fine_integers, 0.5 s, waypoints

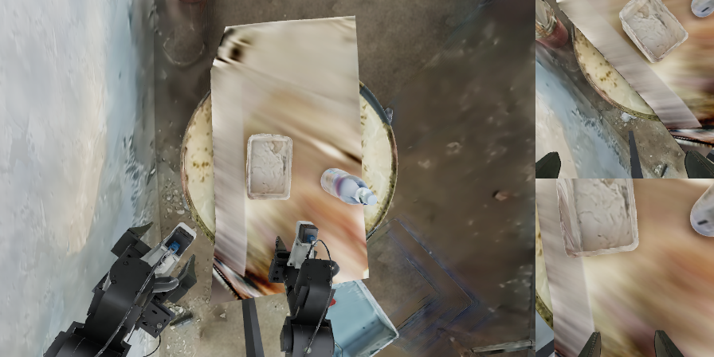R 399 60 1045, 35 36 -86, 54 -83 -13, 41. L 275 263 1183, 50 0 -86, -1 -100 0, 92. Camera 476 296 1850, 0 -13 -99, 65 -76 10
39863,5996,104535,-26982,-7479,-6490,4131,27508,26335,118332,30330,-200,8182,9220

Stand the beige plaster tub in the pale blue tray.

45059,17914,102184,-27170,-8749,-9147,4034,27523,26336,118344,30328,-207,8194,9220
